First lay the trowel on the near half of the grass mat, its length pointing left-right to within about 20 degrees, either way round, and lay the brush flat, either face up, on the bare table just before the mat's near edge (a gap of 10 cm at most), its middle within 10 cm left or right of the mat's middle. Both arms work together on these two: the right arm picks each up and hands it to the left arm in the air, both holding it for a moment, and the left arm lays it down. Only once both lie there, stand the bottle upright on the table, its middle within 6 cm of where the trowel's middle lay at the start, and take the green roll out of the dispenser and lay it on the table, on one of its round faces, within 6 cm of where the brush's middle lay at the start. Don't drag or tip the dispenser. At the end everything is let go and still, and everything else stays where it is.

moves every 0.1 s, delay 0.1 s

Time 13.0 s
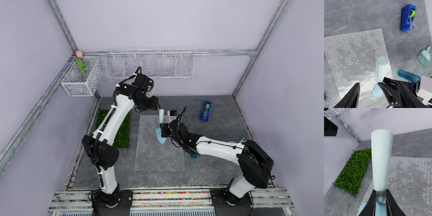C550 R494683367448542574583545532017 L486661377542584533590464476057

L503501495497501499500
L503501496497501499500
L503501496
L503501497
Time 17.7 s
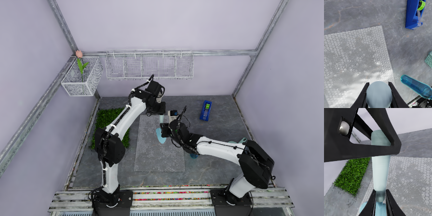C550 R494683367448542574583545532017 L496676381539587530591467475028

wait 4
R500499500500500501540
R500499500500500501540
R500500500500500500534
R499500500500500500506 L500498500
L499497500
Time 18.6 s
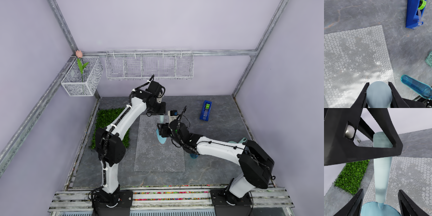C550 R494683367448542574583545532058 L496677381539587530591468475028

L499497500
L499497500
L499497500
R508494490 L499498500
R516488479 L499497500
R525480475 L499498500
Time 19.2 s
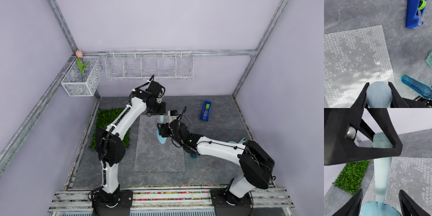C550 R495682366448542575583545533060 L496677381539587530591467475028

R530476475498502499500 L499498500
R527485483497503498500 L499498500
R529492494495505495500 L493501499500503502490
R532496504493507493500 L487504497499507504490
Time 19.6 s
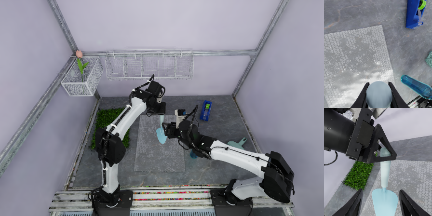C550 R502669359446537575581547535060 L496677380539587530591468475028

R535492510491508493500 L482507495499510506490
R528486510494507496500 L484507496499508505490
R529482508494507497500 L481510494498511506490
R532486507493508496500 L478513491497514507490
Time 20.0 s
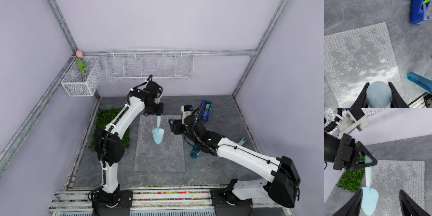C550 R511666362453543577585544527060 L492678381537589528591472470028

R528492507493507496500 L481513491497513507490
R532496505492508497500 L477516490496515508490
R536502502492509496500 L476518488495517509490
R543507501491511496500 L471522487494519510490
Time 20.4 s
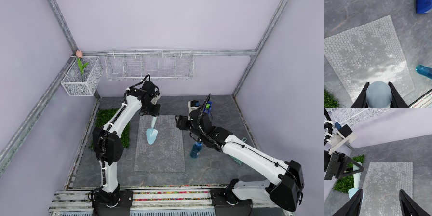C550 R520662365461548578589542518060 L486679380533591524589478460028

R546507500492512496500 L468525486493520511490
R546510499492512497500 L468527485493521511490
R546515498491512496500 L469528485492521512490
R545522497490512496500 L468529486493521512490
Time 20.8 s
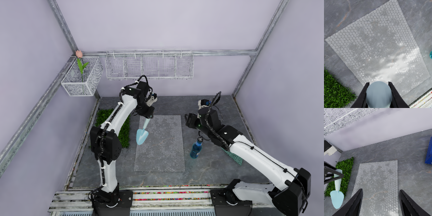C550 R534662366471553580591541506060 L476683378528595517583485446028

R544529495489512495500 L467528486493521513490
R544533493489511495500 L466528486493521513490
R544531493489511495500 L466527486493521513490
R543530492490511495500 L466527486492521513490
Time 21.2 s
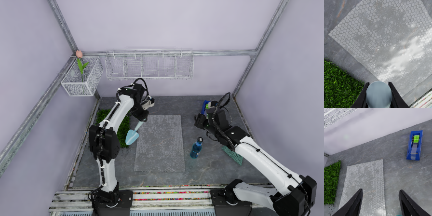C550 R548667366484559579592537492060 L467688377520598510573492432028

R541528493490511496500 L465527486492521513490
R541531492490511496500 L465527486492521513490
R541531492490511495500 L465527485492520513490
R540531491490511495496 L465526485492520512490
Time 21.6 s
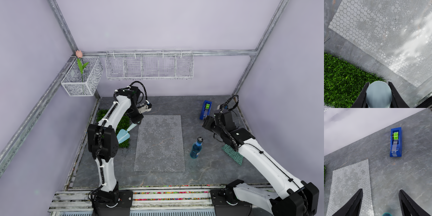C550 R562674365496564577591534477060 L457693375510599505560498420028

R540530491490510495500 L465524486492520512490
R540530491490510495500 L465522488493521512490
R540530490490510495500 L465520489494521512490
R539531490490510495500 L465521488494521512490
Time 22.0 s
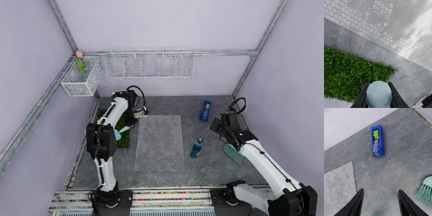C550 R575681364508569572589528463057 L447699373498600499546500411028

R538531490491510495500 L465519488495520512490
R538530491491510495500 L465517489495520512490
R538530492491510495500 L466514490496520511490
R539529494491510495500 L467513491497521511490
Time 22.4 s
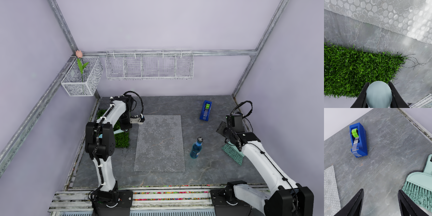C550 R588689362518574565584522451057 L438706371487599495529499404028

R540531494491510495500 L468514491497521511490
R540531493491510495500 L474517493498515508490
R539531493491510495500 L479519495499510505490
R539530494491510495500 L486521496499506503490
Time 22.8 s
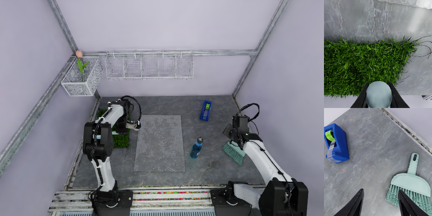C550 R601696360528577558579516440057 L429713369478597496513498401028

R540530494491510495500 L491523497500504502490
R538528493492510495500 L495520497
R534525493492509495500 L497517496
R528521494493508495500 L497513495
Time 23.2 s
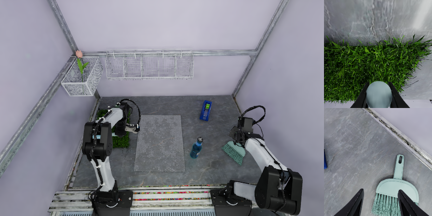C550 R613703359536579549572510432057 L427718369476597498509501400028

R519516495494505496500 L497511494497501500490
R517515494495505497500 L497509491495500500490
R516514493495505497500 L497508490495500500490
R516516492494505497500 L498508489494500500490
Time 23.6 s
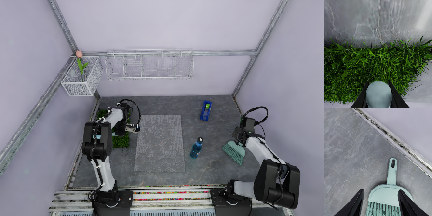C550 R618706359540579546569507428057 L427719370476597501509503400028

R514517491493505498500 L498508489494500500490
R513516491493504498500 L498508489494500500490
R512515491494504498500 L498507489494500500490
R512514492494504498500 L499506490495501500490
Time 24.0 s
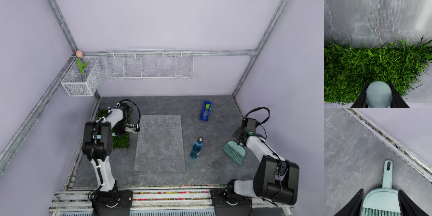C550 R622708359543579543567505426057 L427720370476597500509502400028

R511515492494504498500 L500503492497501500490
R509514491494504499500 L500501496
R506512492494503499500
R505510492495502499500
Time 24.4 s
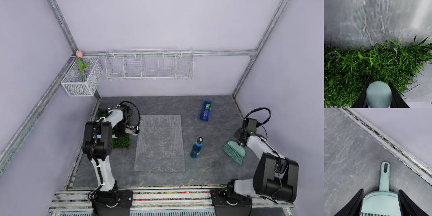C550 R624709359544579542565503424057 L426722368476597496509498400028

R504510492495502499500
R504510492495502499500
R504510492495502499500
R503509492495502500500
R502507494496501500500
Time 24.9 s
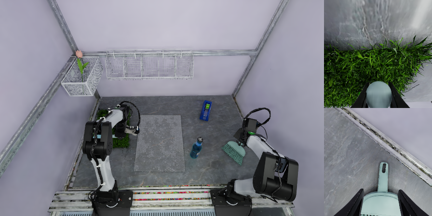C550 R625710358545580540565502424057 L426722368476597496508498400028

R500504496
R499503497
R499502498
R499502498
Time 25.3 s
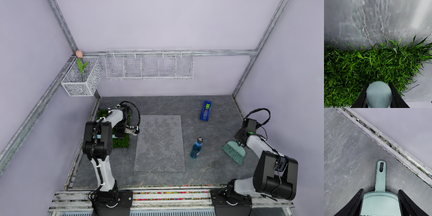C550 R625711357546580538564500423057 L426722368476597496508498400028

hold
hold
hold
hold
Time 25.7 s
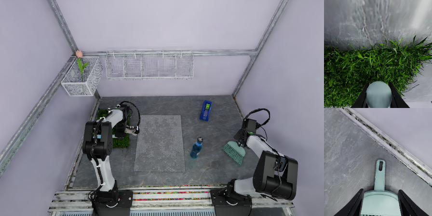C550 R625712357546581537564499423057 L426722368476597496508498400028

hold
L500499501500500500528
L500499501500500500528
L500499501500500500524
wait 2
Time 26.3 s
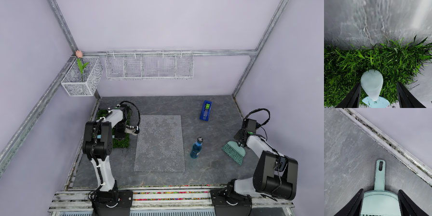C550 R625712357546581537564499423057 L426721368476597496508498400054

hold
R501510502 L500485499
R502519503501501500500 L500471499
R503520503 L500470499
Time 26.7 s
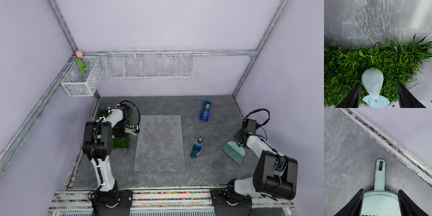C550 R625714356545581537564499423057 L426720368476597496508498400054

R504516505 L500467497
R506509509504502499500 L500469494
R505508510505501499500 L500471494
R505508508504501499500 L500474494
